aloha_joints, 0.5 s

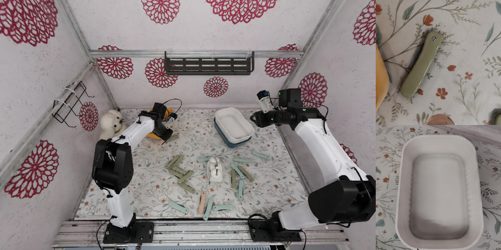R joints 0 90 90 -47 -15 -15, 423 -263 272, 65 25 -71, 35 -94 0, 35. L joints -15 112 93 -49 7 22, 434 171 109, 31 -20 -93, -62 -79 -3, 22. Camera -58 64 792, 64 -1 -77, -1 -100 1
[-0.264, 1.955, 1.619, -0.847, 0.115, 0.391, 0.24, -0.002, 1.575, 1.573, -0.820, -0.268, -0.266, 0.38]

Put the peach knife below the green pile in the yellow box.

[-0.102, 2.391, 2.266, -0.962, 0.132, 0.218, 0.00, -0.002, 1.575, 1.573, -0.820, -0.268, -0.266, 0.38]
